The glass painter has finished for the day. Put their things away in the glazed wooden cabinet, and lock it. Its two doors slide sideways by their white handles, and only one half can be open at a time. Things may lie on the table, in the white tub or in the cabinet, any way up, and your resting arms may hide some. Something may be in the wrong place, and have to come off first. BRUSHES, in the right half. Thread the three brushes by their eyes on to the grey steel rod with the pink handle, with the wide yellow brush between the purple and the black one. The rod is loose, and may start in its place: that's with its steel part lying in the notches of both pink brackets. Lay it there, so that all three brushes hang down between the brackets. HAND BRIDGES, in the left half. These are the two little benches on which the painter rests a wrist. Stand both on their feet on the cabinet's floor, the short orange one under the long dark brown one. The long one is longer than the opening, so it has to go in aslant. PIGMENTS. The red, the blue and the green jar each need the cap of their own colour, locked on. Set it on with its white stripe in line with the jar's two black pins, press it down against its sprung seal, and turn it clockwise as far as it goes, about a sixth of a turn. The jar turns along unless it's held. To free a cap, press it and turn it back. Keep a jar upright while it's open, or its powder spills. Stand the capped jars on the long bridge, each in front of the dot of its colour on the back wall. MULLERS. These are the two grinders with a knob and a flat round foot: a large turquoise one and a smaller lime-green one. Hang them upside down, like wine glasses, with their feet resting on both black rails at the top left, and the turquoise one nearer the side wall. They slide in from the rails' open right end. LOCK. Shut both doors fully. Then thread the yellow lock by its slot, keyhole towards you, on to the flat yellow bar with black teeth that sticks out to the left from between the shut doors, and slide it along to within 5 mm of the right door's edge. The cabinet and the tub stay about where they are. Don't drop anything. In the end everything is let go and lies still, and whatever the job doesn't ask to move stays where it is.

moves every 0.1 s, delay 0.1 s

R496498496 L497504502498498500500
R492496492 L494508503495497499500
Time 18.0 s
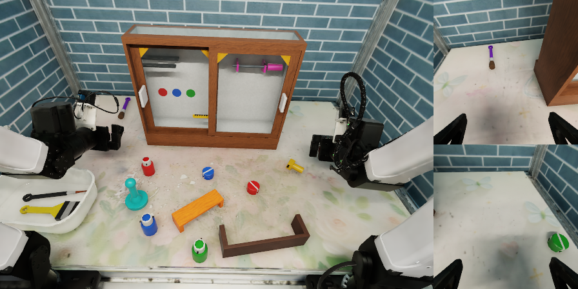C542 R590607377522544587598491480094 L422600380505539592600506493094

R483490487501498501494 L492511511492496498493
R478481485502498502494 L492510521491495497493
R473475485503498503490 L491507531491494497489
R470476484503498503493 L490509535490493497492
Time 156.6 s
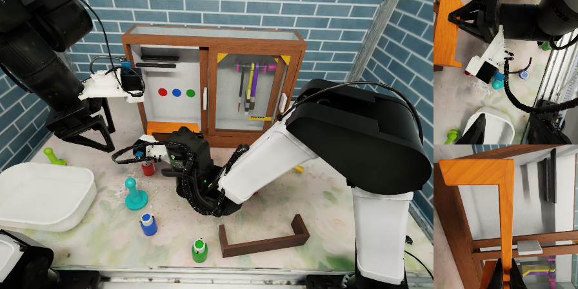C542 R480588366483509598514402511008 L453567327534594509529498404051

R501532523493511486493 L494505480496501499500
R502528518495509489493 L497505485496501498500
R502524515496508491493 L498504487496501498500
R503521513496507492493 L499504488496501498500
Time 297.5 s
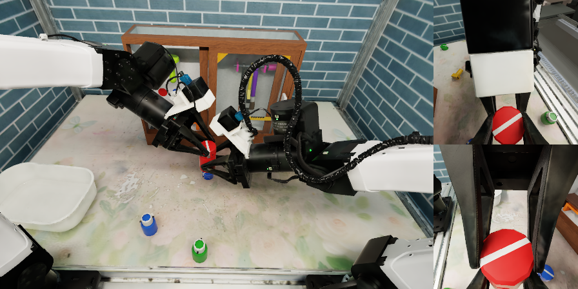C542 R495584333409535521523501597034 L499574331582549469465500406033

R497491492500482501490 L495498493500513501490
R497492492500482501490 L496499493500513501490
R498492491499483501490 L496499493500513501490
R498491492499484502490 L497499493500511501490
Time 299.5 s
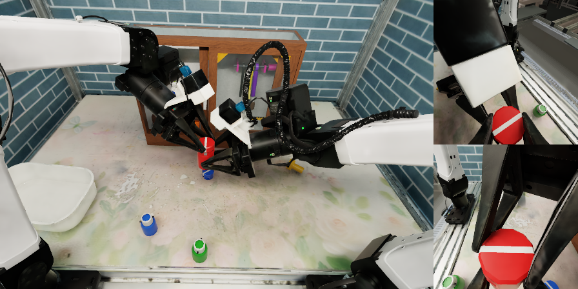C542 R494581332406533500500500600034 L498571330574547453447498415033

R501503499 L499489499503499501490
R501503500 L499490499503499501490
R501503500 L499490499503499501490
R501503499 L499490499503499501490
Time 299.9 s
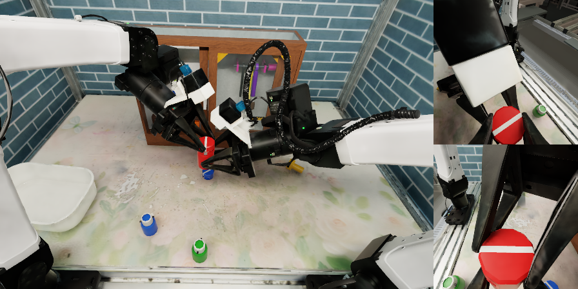C542 R494581331406533500500500600034 L498571330574548453448498415033

R501504499 L499492499
R501506499 L499495500
R501508499498500498490 L499497500
R501508499497500498490 L500497500
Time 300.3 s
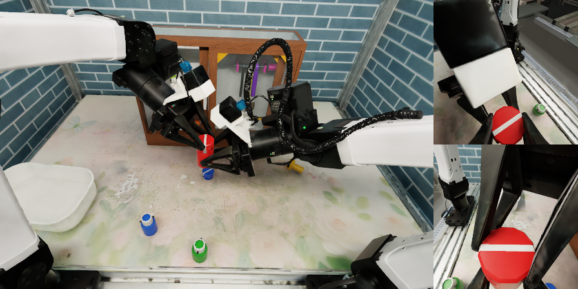C542 R494579331405532500500498600034 L498569330574550454448499415033

R501508499497500498490 L500497500
R501508499497500498490 L500497500
R501508499498500498490 L500497500
R501508499498500498490 L500497500
R501508499498500498490 L500498500
R501507499 L501497500
R501507499 L501497500
R501506499 L501497500
R501506499 L501497500
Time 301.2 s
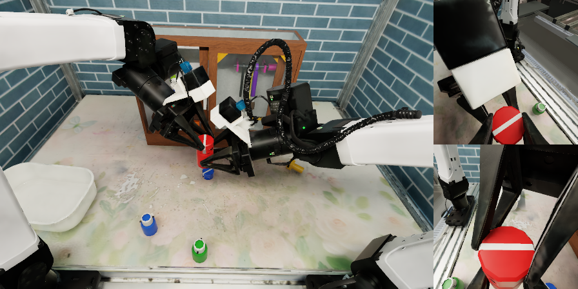C542 R494580331405532500500499600034 L498569330573551455448499414033

R501506499 L501496499
R501505499 L501496499
R502505499 L501496499
R502505499 L501496499
R502505499 L501496499
R501505499 L501497499
R501505499 L501496499
R501505499 L501497499
R501505499 L501497499
R501505499 L501497499
R501504499 L501497499
R501504499 L501497499
R501504499 L501497499
R501504499 L501497499
R501504499 L501498499
R501504499 L501500499
R501504499 L501501499
R501503500 L501502499
R501503500 L501504499
R501502500 L501504500500500498514
L501503500
L501502500500500499517
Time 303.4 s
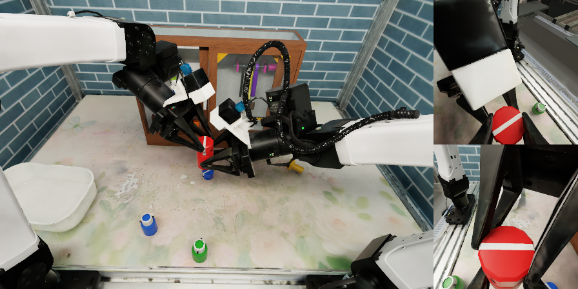C542 R495582331406535499500502600034 L498569329574549454448499415040

R497487503504500504490 L499510503501500503505
R495477505507499507490 L497516507501500505500
R495478504507499507490 L494514509501500505500
R495478504507499507490 L488510511501500505500
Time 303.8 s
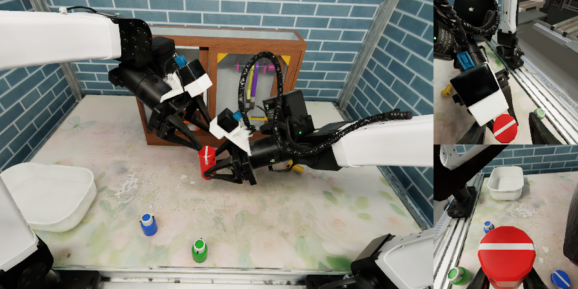C542 R496587330408539498501507600034 L498566328576546454448501415050

R495479504506499507490 L482506514501499505500
R494482505505501506490 L472505518500496505500
R493488506504503504490 L466507518499493506500
R491493509503506503490 L460509520498490507500
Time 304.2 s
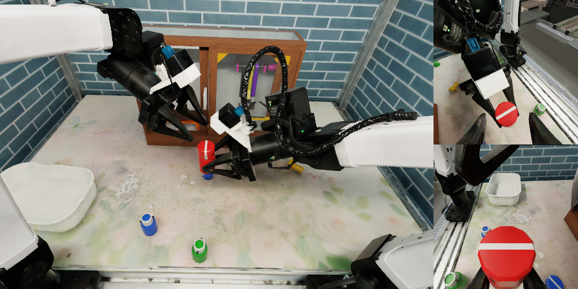C542 R495583331406535500501502600034 L493563332578546458451503413050

R490498512502509502490 L458508520498489506500
R491501510501509501490 L464508515499491506500
R490506513500511500490 L464509514499490506500
R490511515499514500490 L464510515499489506500
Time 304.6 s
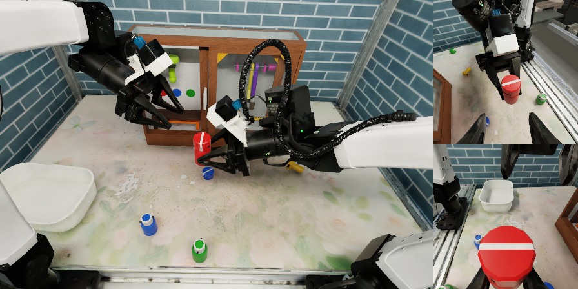C542 R492580334405531508508499600034 L481562340583545468463502407050

R489515517499515499490 L460512518498487506500
R488517519499518499490 L458513521497486506500
R488515522499519500490 L458514521497487506500
R488514523500520500490 L459514521496487506500
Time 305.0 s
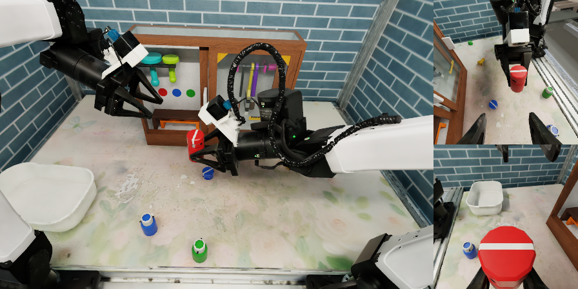C542 R488581338407531519520499598034 L470562348587545482479503402050

R492512520500517500490 L469514515496491506500
R492510520500518501490 L469514516496492506500
R491509522501519501490 L466514518496491506500
R489510523501520501490 L459515522496489506500
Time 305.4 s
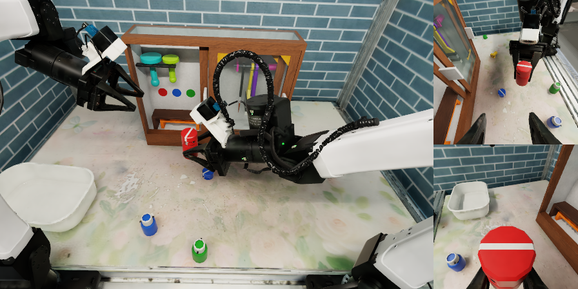C542 R485584342411532532534500594034 L460561354589545494492504400050

R492507520501517501490 L466517518494491506500
R491502523503518502490 L466518517494491505500
R488497526504520504490 L464518517494490505500
R484496528504521504490 L459518518494489505500
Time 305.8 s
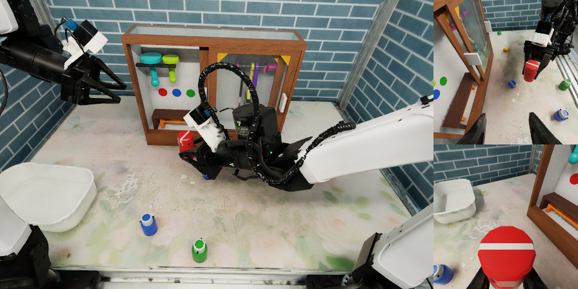C542 R483589346417534545547500588034 L449560360589545506505504400050

R482497532504524504490 L455517519494488505500
R482497536505528505490 L457518518493488505500
R481497538505531505490 L466518513493491504500
R483499539505533505490 L473518509492493504500
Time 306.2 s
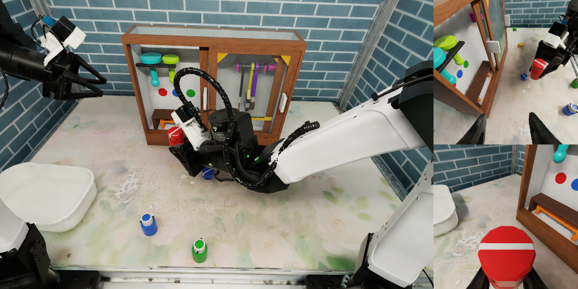C542 R476591353427533560563499578034 L437560366587545519519505402050

R485498539505534505490 L483518506492497504500
R487498539505535505490 L489518504492499504500
R488500537504535505490 L492519502492500504500
R490503536503534504490 L493519501492500504500
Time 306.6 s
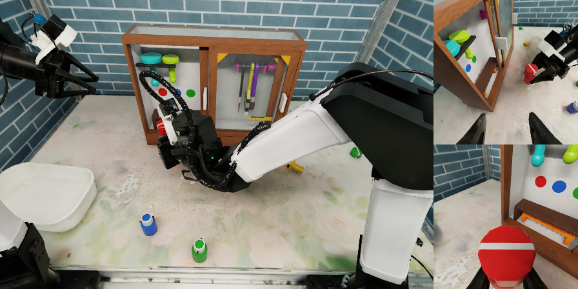C542 R468592363445529579582498557034 L433560368586545523523506403050

R494508534502531502490 L493519501492500504500
R498511530501527499490 L493519501492500504500
R503512521501521498490 L493518500493500504500
R504512516500516497490 L495513499495500504500
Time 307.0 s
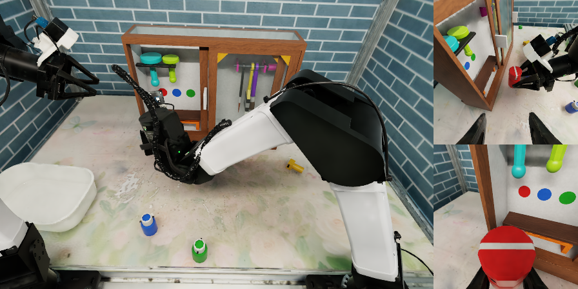C542 R462591374465524591594501535034 L433562368586546521523502403050

R504512513500513497490 L497507498497500503500
R501511513500511497490 L499504498
R502511511500509497490 L500502499
R503511509500508497490
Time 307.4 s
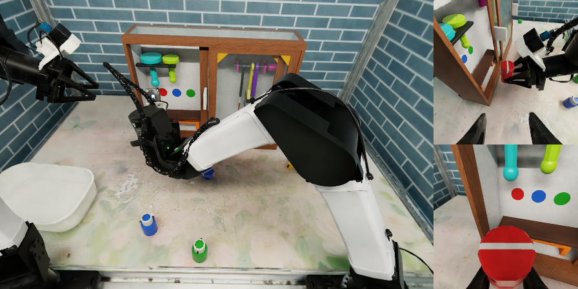C542 R461592378474524594596502527034 L431565368585549520523500403050

R504511508500507496490
R503511510500506497490
R504510509500506497490
R505510510500505497490
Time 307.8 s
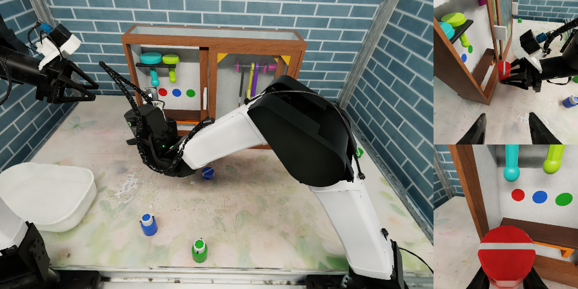C542 R460592380476523594597502525034 L431565368585550520523500403050

R505510509500505496490
R505510508500505497490
R505510505500504496490
R505511503499504496490
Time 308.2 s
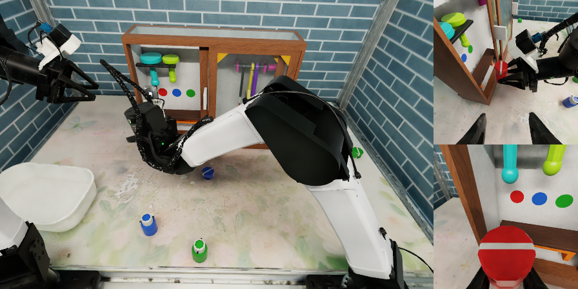C542 R459592381477523594597502523034 L431565368585550520523500403050

R505511503499504496490
R505510503500504497490
R505508503500504497490
R504506502500503498490
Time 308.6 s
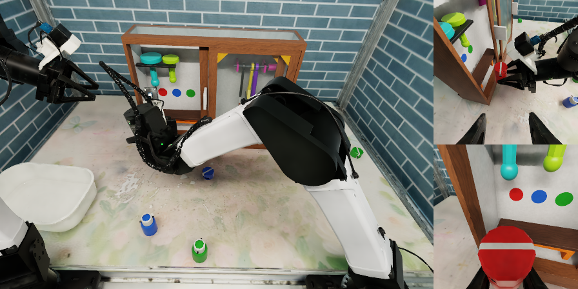C542 R460594382479524595598500522034 L431565368585550520523500403050

R503502502
R501498501
R500498501
hold
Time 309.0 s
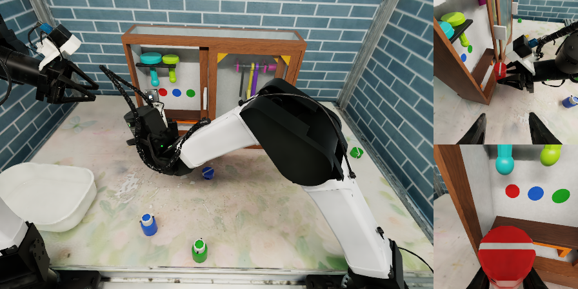C542 R461595382481525595598499520034 L431565368585550520523499403050

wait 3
R499500503
R499500506
R498500513
R497501518500499501490
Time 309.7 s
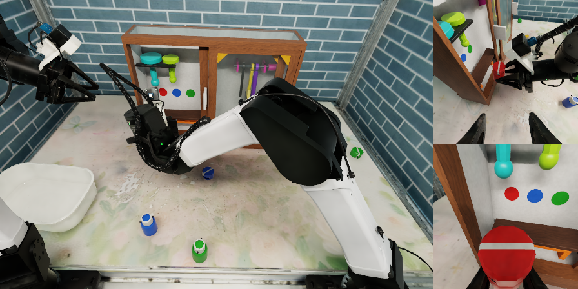C542 R461594384482524595598499519034 L431565368585550520523499403050

R494502523
R492503526499497501490
R490503525499496500490
R490503523499495499490
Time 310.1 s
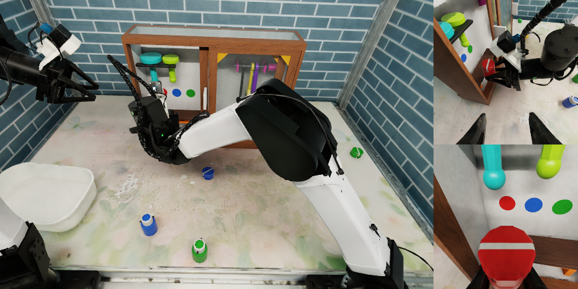C542 R461594392484523596599502516034 L431565368585549520523499403050

R490504520498495498490
R489505517498495498490
R490505510498495498490
R491505508499496498490
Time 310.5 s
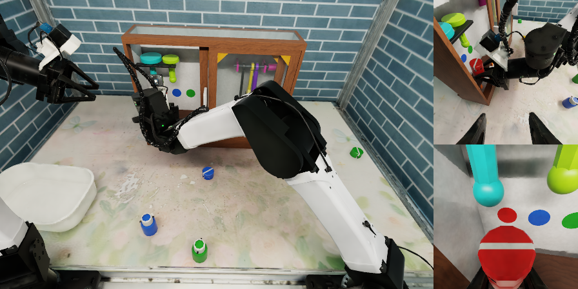C542 R460594400483523596599503516034 L432565368585549520523499403050

R491505507499496497490
R492504507499496498490
R493505506499496498490
R494506506499496498490
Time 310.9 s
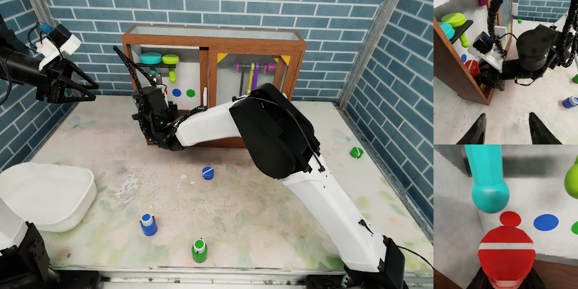C542 R459595403483523596599503517034 L432565368585549520523499403050

R493504504500496499490
R493502502501496500490
R494503500501496500490
R494503499501496500490
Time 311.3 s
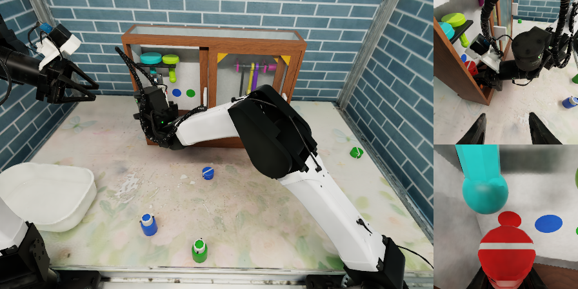C542 R459596405483524596598502517034 L432565368585549520523499403050

R494503499500497500490
R495503499500497499490
R495502499500497500490
R495501499500497500490
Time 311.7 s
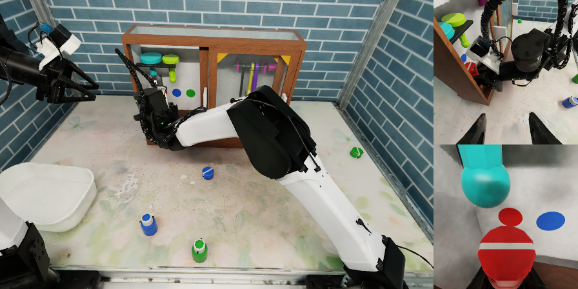C542 R458597405483524595598502517034 L432565368585549520523499403050

R495500499500497500490
R495500499500497500490
R495500499500497500490
R495500499
R496500499
R497500499
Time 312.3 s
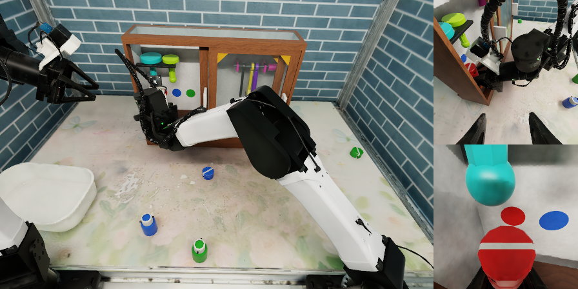C542 R458597404481525595598502519034 L432565368585549520523500403050

hold
hold
R499498500
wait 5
R500499500500500500514
hold
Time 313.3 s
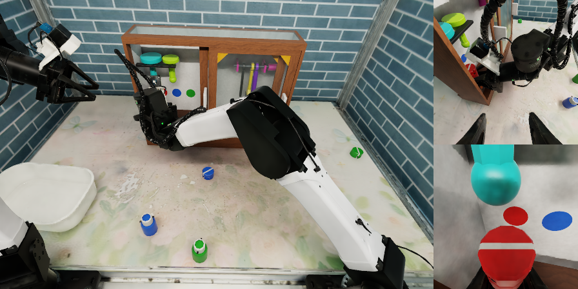C542 R457597404480525595598501520034 L431565368585549520523500403050

hold
R501501499500500500490
R501503499500500499489
R501504499499500499493
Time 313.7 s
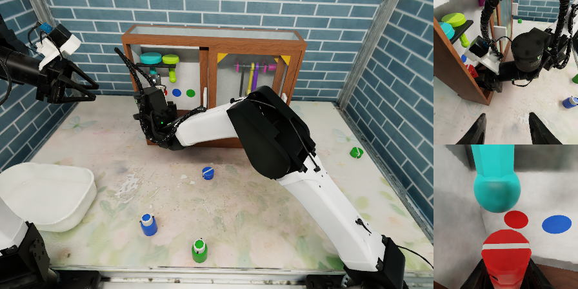C542 R457596405480524595598503520039 L431565368585549520523500403050

R502504499
R502505499
R501505499
R501505499
R501505499
R501504499
R501504499
R501504499
R501504499
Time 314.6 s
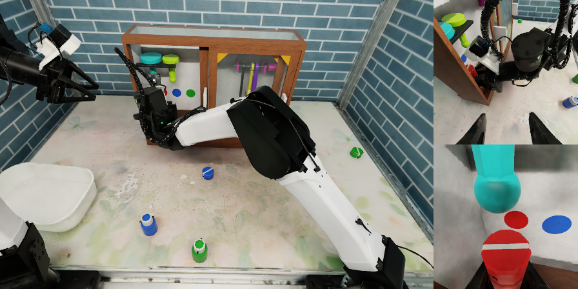C542 R457596405480524595598502520036 L431565368585549520523500403050

R501502499
R501502499
hold
hold
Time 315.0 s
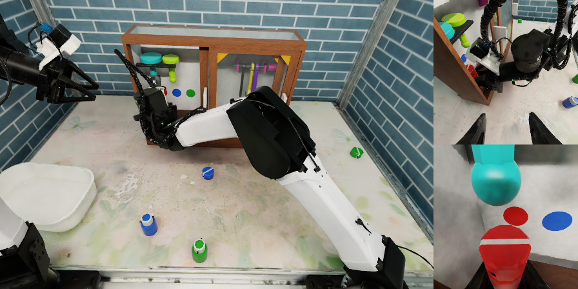C542 R457598404480525595598501520036 L431565368585549520523500403050

R500491497501500501500
R500485494502501502500
R502483488502501503500
R504478484503501504500
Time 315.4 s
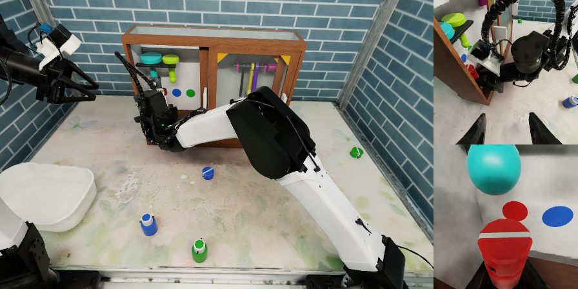C542 R458599404480526595598500520036 L431565368585549520523500403050

R506471474503501505500
R506468468504501505500
R505465464504498506500
R504461463505495507500
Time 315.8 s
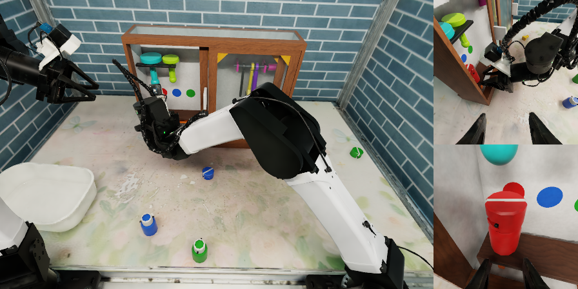C542 R460601395480529593597497522036 L431565368585549520523500403050

R506465467504492507505
R506468472504488506505
R503469473504482506505
R499469471504477505500
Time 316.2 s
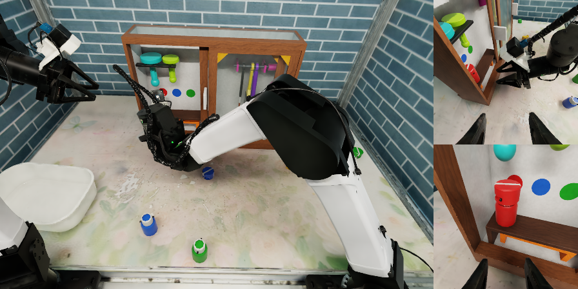C542 R463599383472531591595497530040 L431565368585549520523500403050

R496466469504473506500
R494462468505471507500
R494461469505470507500
R495463469505470506500
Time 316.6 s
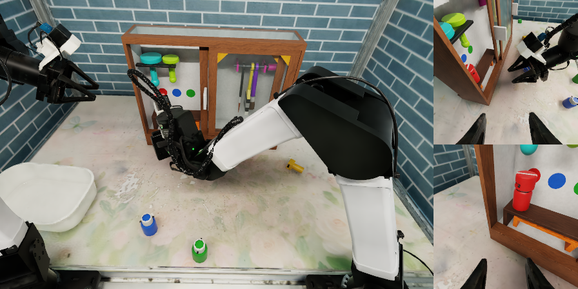C542 R465597373451533581585498553042 L431565368585549520523500403050

R495465468505469505505
R495467465505469505505
R495470464504468505500
R496472463504468505500
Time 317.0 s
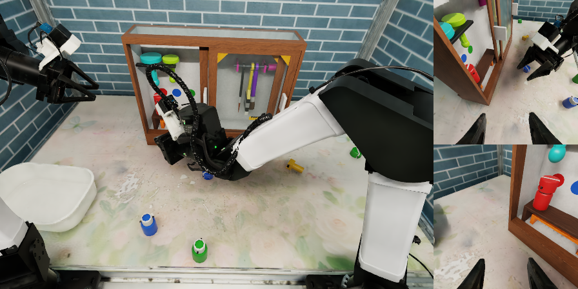C542 R467594363431534564568499573046 L431565368585549520523500403050

R497474462504468504500
R498476460504468504500
R499480459504467503505
R501485458503467502505
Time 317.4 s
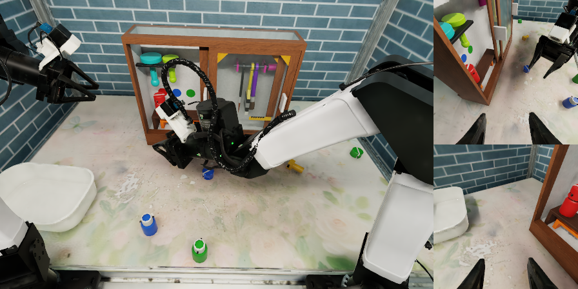C542 R467590354415532542545501589047 L431565368585549520523500403050

R503491458502467501500
R504494456502467501500
R505498455502467501500
R506501455502467501500
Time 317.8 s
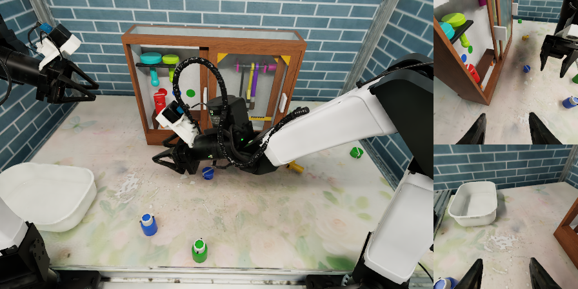C542 R468590343407533517518501598051 L431565368585549520523500403050

R507507455502467500505
R508512455501467500505
R508521458501469500500
R507528464500473500500
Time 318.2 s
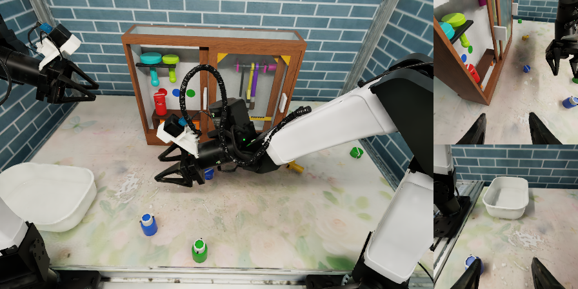C542 R469592332406533490489500599055 L431565368585549520523500403050

R507529471499478500500
R506525477499482500500
R505519481499485501500
R505516484499488501500
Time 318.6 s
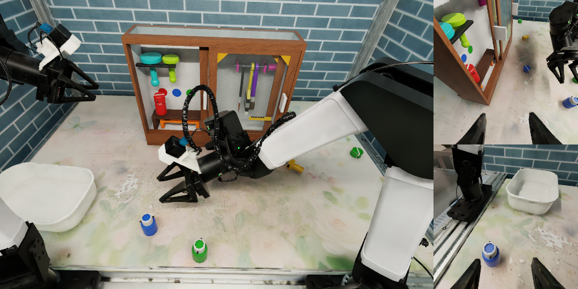C542 R471601325410534473471500596055 L431565368585549520523500403050

R504514487499490501500
R504511488499491501500
R503508490498492501500
R503508491497493501500
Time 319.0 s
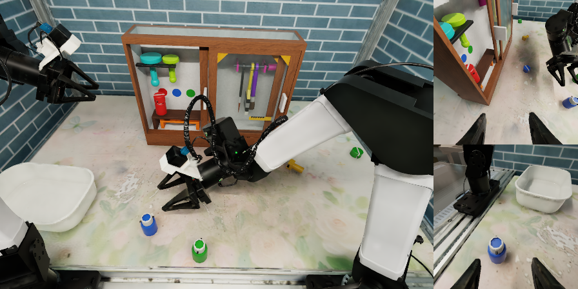C542 R471605322412535467465499594055 L431565368585549520523500403050

R503508491497494501500
R502509492497494500500
R502509492498494501500
R502506493498495501500
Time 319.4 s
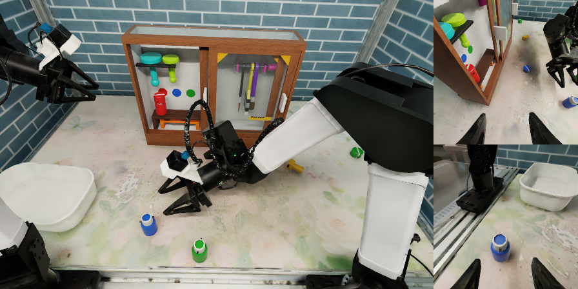C542 R472607321413535465462500593055 L431565368585549520523500403050

R502503494498495501500
R501500494498496501500
R501500494498496501500
R501500494497496501500
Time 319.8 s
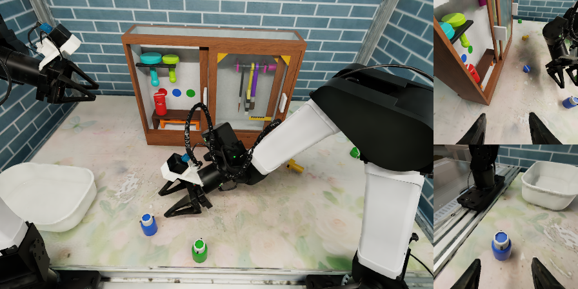C542 R472608321414535464461499592055 L431565368585549520523500403050

R501500495497496501500
R501501495498497501500
R501501497
hold
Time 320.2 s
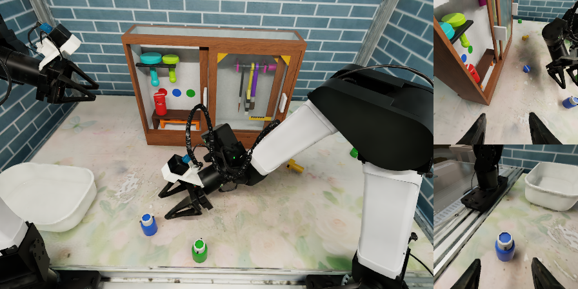C542 R472609320414534461459501591055 L431565368585549520523500403050

hold
hold
hold
hold
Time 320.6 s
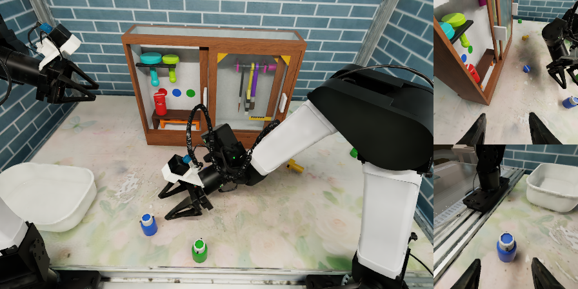C542 R472609319414533460458501591055 L431565368585549520523500403050

R498502500500499500500
R496505500
R491510498500497500500
R487512497501496500500
R483515495501496501500
R482515492502495502500
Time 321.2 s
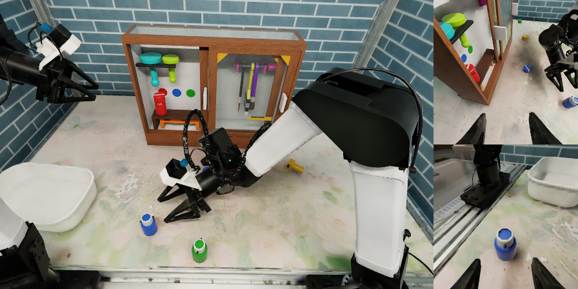C542 R470613319416534458457503590055 L431565368585549520523500403050

R484511493502496502500
R485508495502498503500
R486504497503499504500
R487504498503499503500
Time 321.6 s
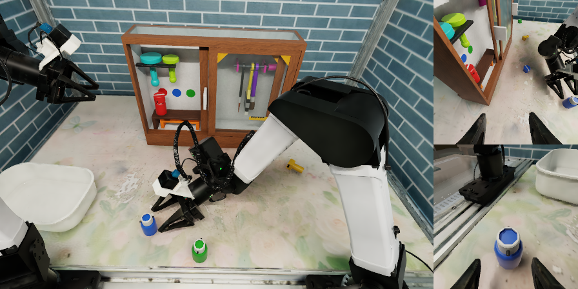C542 R467619317418534455453504588055 L431565368585549520523500403050

R488504499
R489500501
R490500500
R490502500
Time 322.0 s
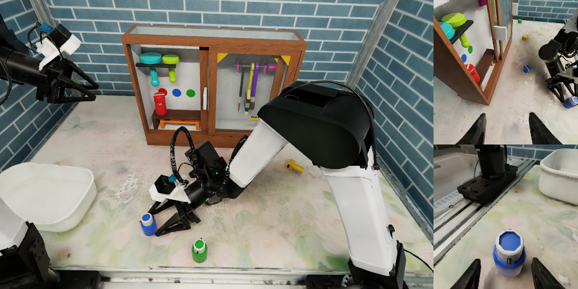C542 R465621316418534453451502587055 L431565368585549520523500403050

R490504499
R491503501
R492502502
R492500503
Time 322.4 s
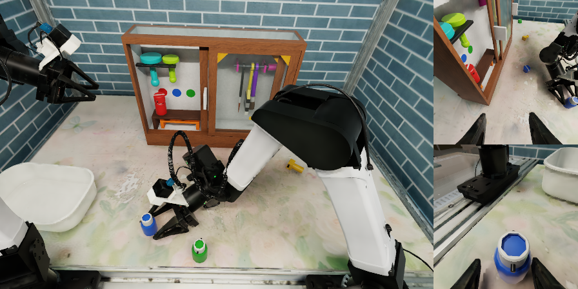C542 R464623314418533452450502587055 L431565368585549520523500403050

R492500503
R493500503
R493499504
R493499504
